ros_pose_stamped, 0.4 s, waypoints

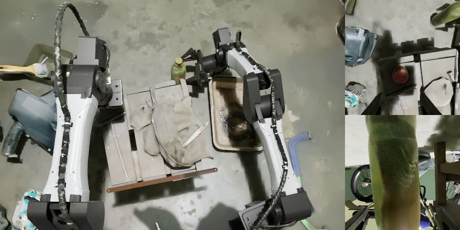R 557 -194 160, 22 90 -36, -96 26 7, 93. L 456 72 389, 19 -7 -98, -30 -95 1, 51. Camera 160 10 1094, 26 -11 -96, -37 -93 1
right_pose: {position: {x: 0.5569, y: -0.1941, z: 0.1599}, orientation: {x: -0.485, y: 0.668, z: 0.364, w: 0.431}}
right_gripper: {position: 0.0928}
left_pose: {position: {x: 0.4561, y: 0.0724, z: 0.3894}, orientation: {x: 0.983, y: -0.151, z: 0.098, w: 0.022}}
left_gripper: {position: 0.0511}

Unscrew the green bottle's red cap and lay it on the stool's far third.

right_pose: {position: {x: 0.5535, y: -0.2287, z: 0.2043}, orientation: {x: -0.496, y: 0.658, z: 0.353, w: 0.444}}
right_gripper: {position: 0.0931}
left_pose: {position: {x: 0.4422, y: 0.0787, z: 0.4149}, orientation: {x: 0.983, y: -0.151, z: 0.105, w: 0.023}}
left_gripper: {position: 0.0517}
